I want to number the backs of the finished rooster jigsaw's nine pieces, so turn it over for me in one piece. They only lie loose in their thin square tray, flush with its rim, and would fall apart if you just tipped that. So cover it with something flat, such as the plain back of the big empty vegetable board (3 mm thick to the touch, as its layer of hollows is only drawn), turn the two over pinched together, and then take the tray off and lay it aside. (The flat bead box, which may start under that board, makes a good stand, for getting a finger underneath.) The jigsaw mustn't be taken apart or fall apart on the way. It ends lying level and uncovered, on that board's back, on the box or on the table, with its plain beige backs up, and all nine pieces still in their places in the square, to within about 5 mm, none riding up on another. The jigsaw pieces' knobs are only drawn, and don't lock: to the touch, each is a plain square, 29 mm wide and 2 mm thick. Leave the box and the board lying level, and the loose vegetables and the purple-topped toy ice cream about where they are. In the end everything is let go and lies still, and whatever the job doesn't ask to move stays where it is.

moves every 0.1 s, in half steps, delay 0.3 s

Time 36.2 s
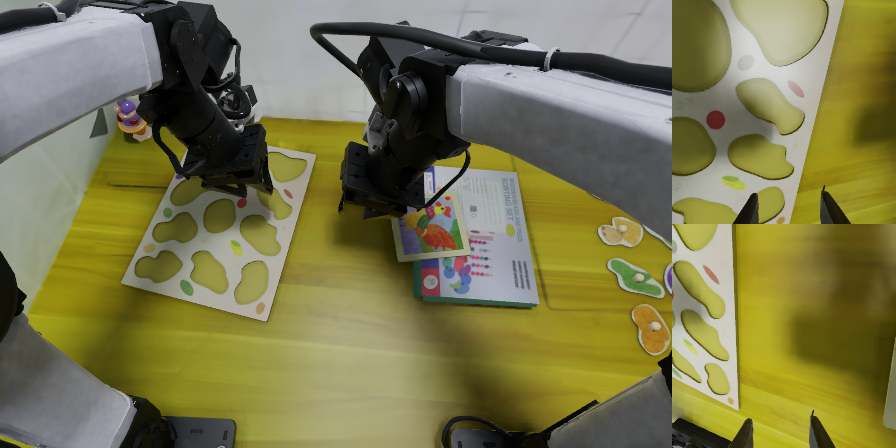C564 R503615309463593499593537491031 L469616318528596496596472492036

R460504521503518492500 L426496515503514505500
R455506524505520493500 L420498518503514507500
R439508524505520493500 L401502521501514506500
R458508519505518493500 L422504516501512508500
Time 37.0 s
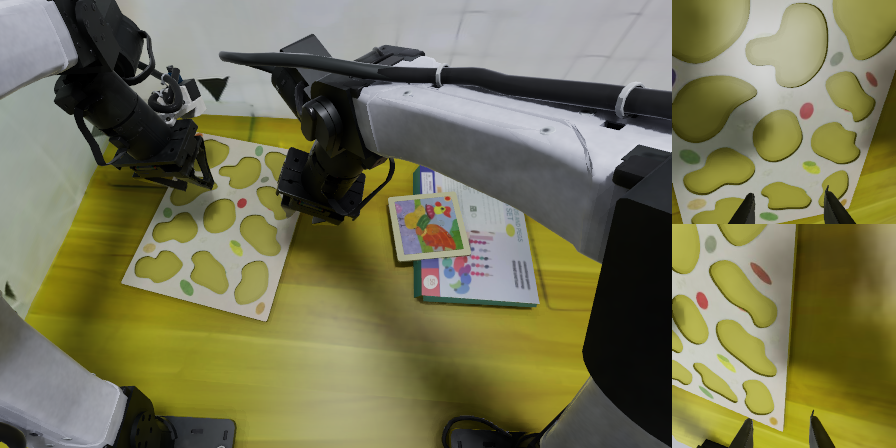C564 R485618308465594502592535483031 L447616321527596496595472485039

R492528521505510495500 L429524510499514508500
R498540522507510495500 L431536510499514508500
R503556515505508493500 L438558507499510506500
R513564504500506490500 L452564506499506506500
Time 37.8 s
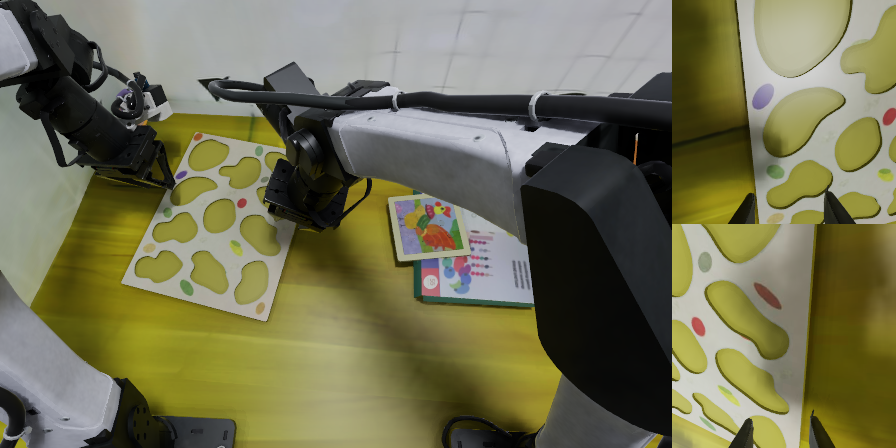C564 R480627311464593505591536480031 L431625325525597497594475478039

R514536502500506490500 L485540481489502502500
R513536504500506490500 L484538485491502503500
R513536504500506490500 L484540485491500503500
R513532504500506490500 L485532483491500503500
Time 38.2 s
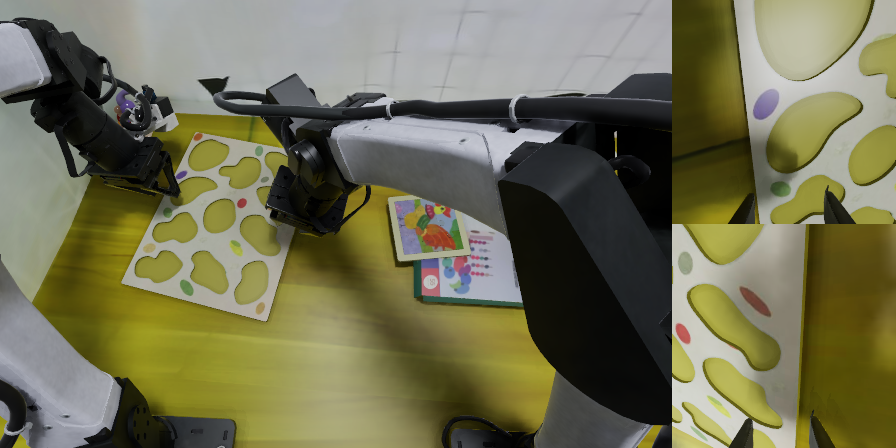C564 R480630311464593505591537480031 L431629325525597496594475477039

R513530504502506490500 L485530483491500503500
R513530506501506492500 L484532485491500503500
R513532504501506492500 L485534483491500503500
R514534502500506490500 L485536483489500502500
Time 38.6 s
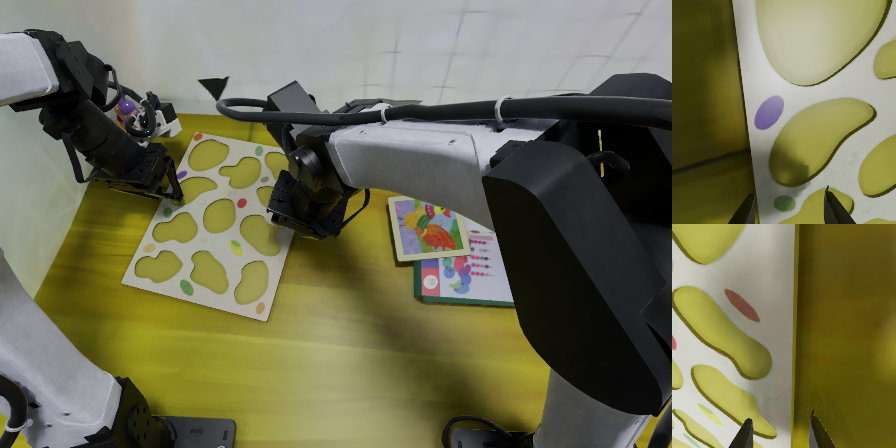C564 R480632311464593505591536480031 L430632325525597496594475477039

R514528502500506490500 L485528483491500503500
R513524504500506490500 L484524485491500503500
R513520504501506492500 L485522483491500503500
R513520504501506492500 L485522483491500503500
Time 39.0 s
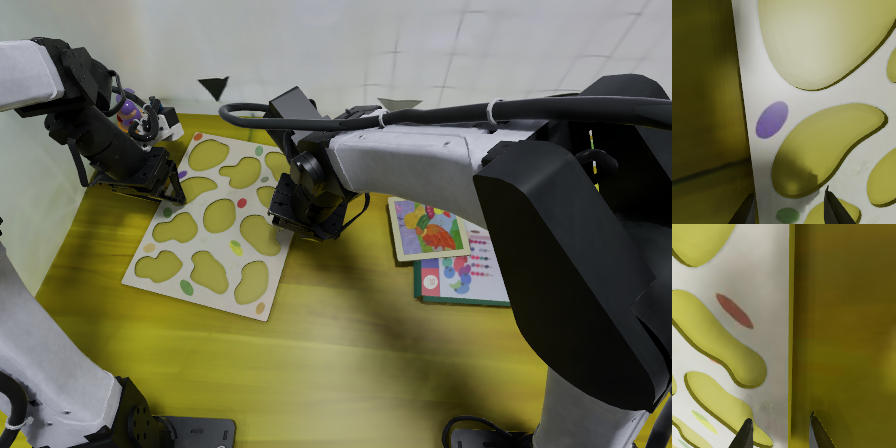C564 R480634311464593505591536480031 L431634325525597496594475477039

R513520504501506492500 L485522483491500503500
R514520502500506490500 L485522483491500503500
R514520502500504490500 L485522483491500503500
R514520502500504490500 L485520483491500503500
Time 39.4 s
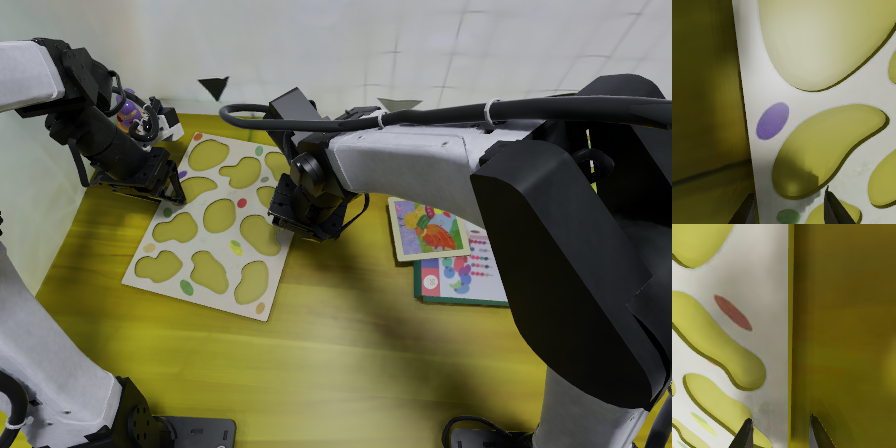C564 R480634311464593505591537480031 L430634325525597496594475477039

R513520504500506490500 L487520483491500503500
R513520504500506490500 L487520483491500503500
R513520504500506490500 L486520485491500503500
R514520502500506490500 L489520484491500503500
R513520504500506490500 L489520484491500503500
R513520504500506490500 L489520484491500503500
R513520504500504490500 L487520483491500503500
R513520504502504490500 L486520485491500503500
R513520504502506490500 L488520486491500503500
R514520502500506490500 L489520484491500503500
R514520502500506490500 L488520486491500503500
R513520504500504490500 L486520485491500503500
R513520504500506490500 L489520484491500503500
R513520504500506490500 L489520484491500503500
R513520504502504490500 L489520484491500503500
R513520504502504490500 L489520484491500503500
R514520502500506490500 L487520483491500503500
R507514516500504490500 L494514487491498503500
R501508527500502490500 L500508488491496503500
R493508529501502492500 L502508488491496503500
R485506528505502495500 L504508489492496501500
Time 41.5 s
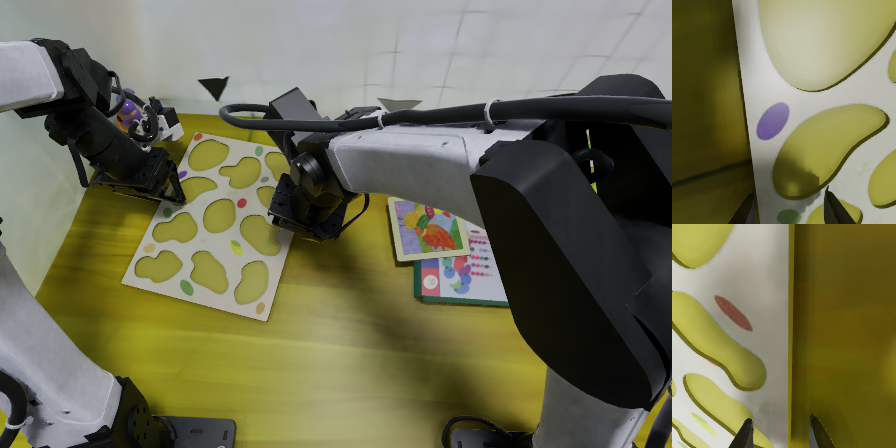C564 R480634311464593505591536480031 L430634325525597496594475477039

R478502520504500499500 L515508486492498499500
R469496517504500501500 L525508486491498494500
R463490512505498505500 L533508484490498490500
R455484512506498509500 L546508484490500486500
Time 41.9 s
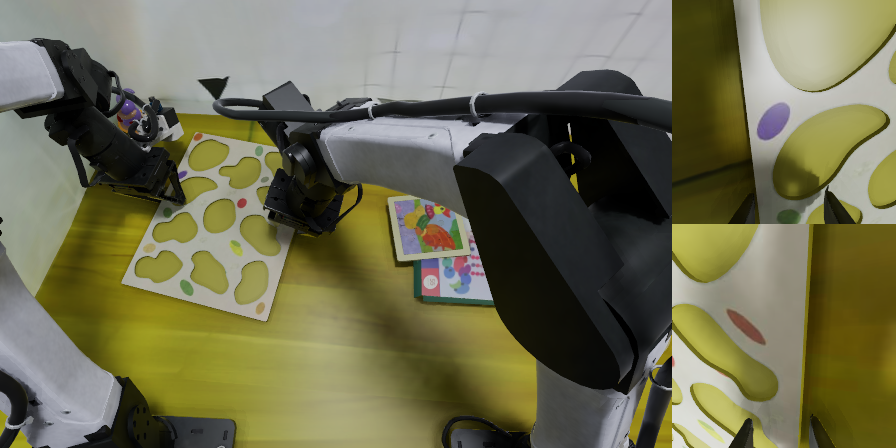C564 R478634313465593504591536480031 L430634325525597497594475477039

R452482510506496511500 L548508484491500484500
R450480507506496513500 L552506485491500482500
R450438507506496513500 L550472485491500482500
R452398506506496511500 L550440485491500482500
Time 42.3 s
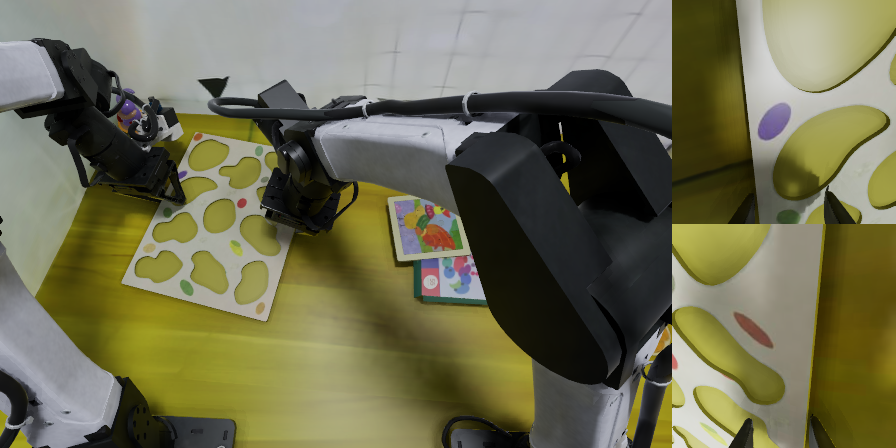C564 R478634313466594504592534480031 L430634325525597497594475478039

R450382509508496514500 L548420492495500483500
R465384516510500514500 L528406523510500492500
R493398517509504508500 L515400531515498497500
R503404517509504506500 L515396527514498499500
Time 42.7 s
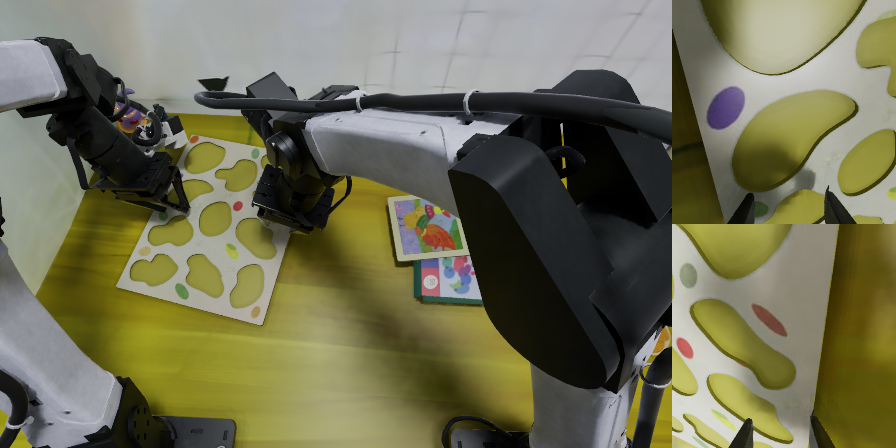C564 R473627311464593501592536482031 L436632319531594486592466480039

R525418521511502506500 L539402521514498499500
R547432521513500506500 L560408517514496501500
R573448521511496506500 L582430509512494500500
R594468517509494504500 L590452506511490498500
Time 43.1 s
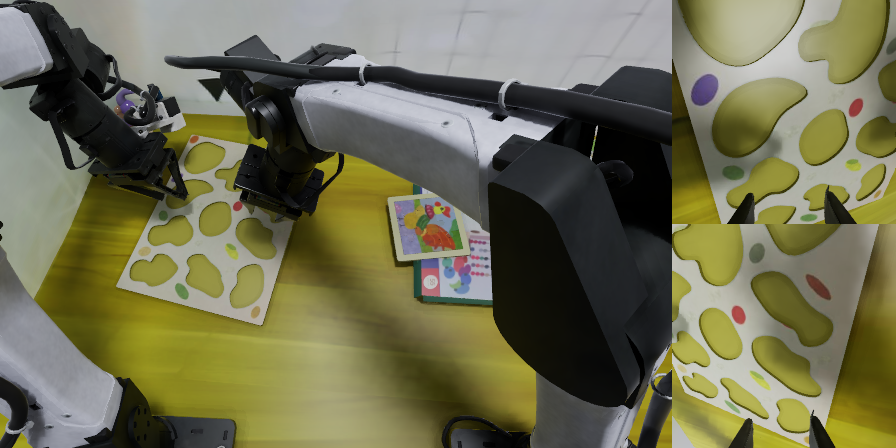C564 R473616310462592500591537483031 L439620321532594488592466480039

R587482514506494501500 L581468500507488497500
R586488509506492501500 L581478490503486496500
R588488506508490501500 L584478487501484496500
R584486505508490501500 L579472488503486496500
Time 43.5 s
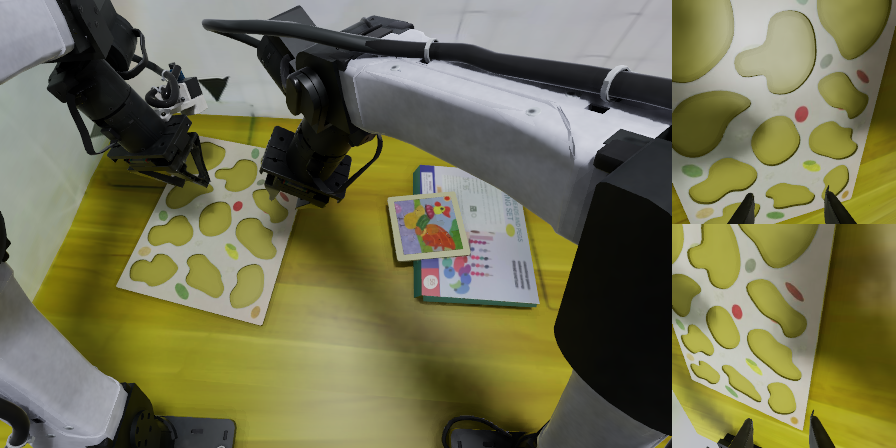C564 R484613312460592501590540484031 L450616321532594491592467480039

R584484507510490502500 L581470488503486496500
R586484507510488502500 L586470487502486498500
R582486505508490501500 L580472486502486498500
R584488507508490501500 L580470486500486498500
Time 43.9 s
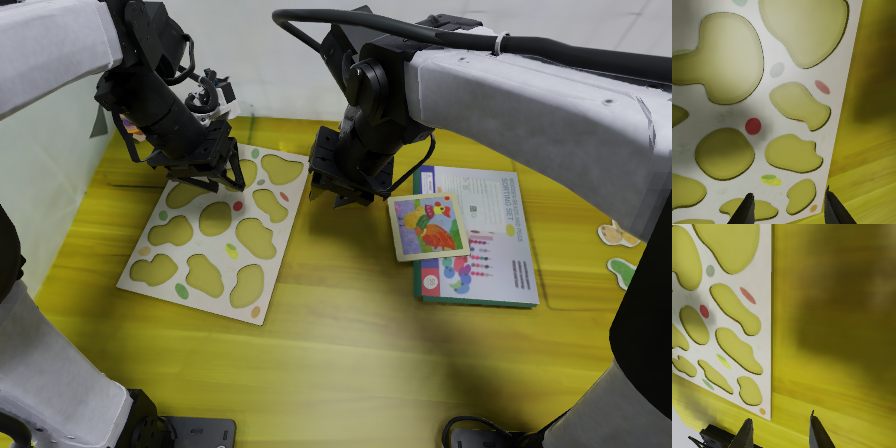C564 R496613313459591499590541487031 L462616320532594491593467483039

R586488505508488501500 L582470486501484496500
R581488504510488500500 L577470490503486496500
R582488505510488500500 L579472488503486496500
R587488503510488500500 L582474486502486498500
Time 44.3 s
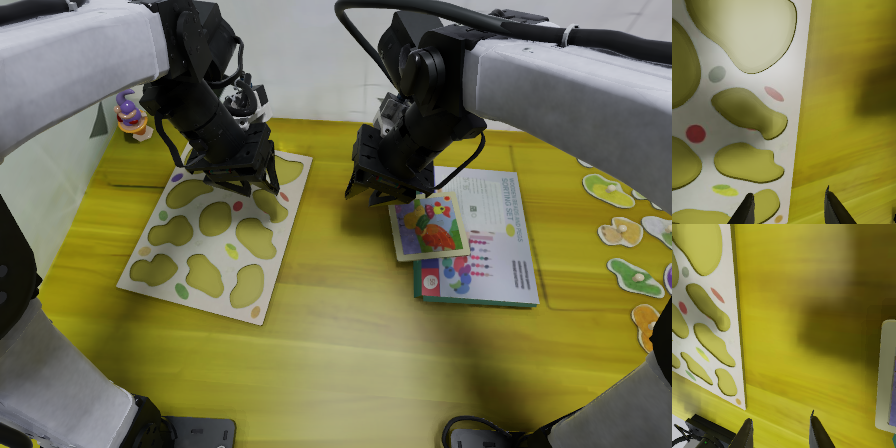C564 R509613313458591497590542489031 L475616318531595491594468487039

R582490505510490500500 L575476489502486498500
R585494503510488500500 L577476490502486498500
R585496501510488500500 L580474494504484499500
R581496502510488500500 L576474497504486501500
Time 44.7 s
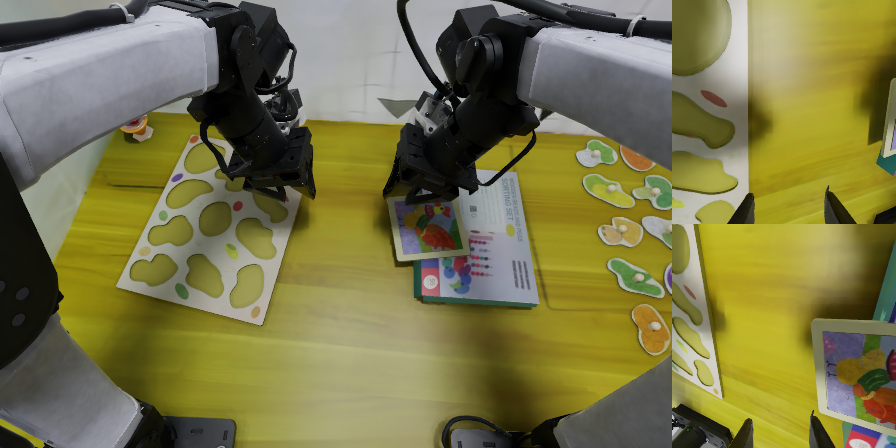C564 R522614314457590497590543492031 L488616315532594492594468490039

R583496501508488499500 L579474502504486501500
R587496500506488499500 L582476507504484501500
R581498504507488497500 L576482506504486503500
R583498513509488497500 L579482504504486503500
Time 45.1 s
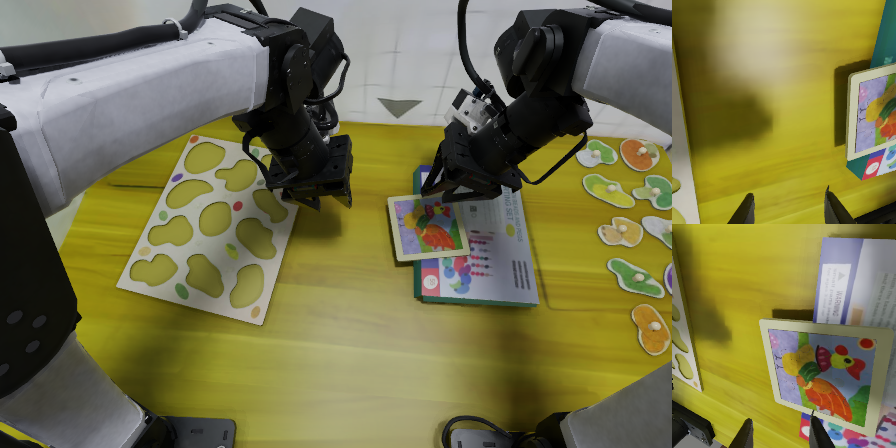C564 R534614314456590497590544497031 L500615312533594493594467494039

R587500516509488497500 L582482505506484503500
R585502515507490495500 L576480506506486501500
R589502514507488495500 L581482504504486501500
R589500512507486495500 L580484506504484501500
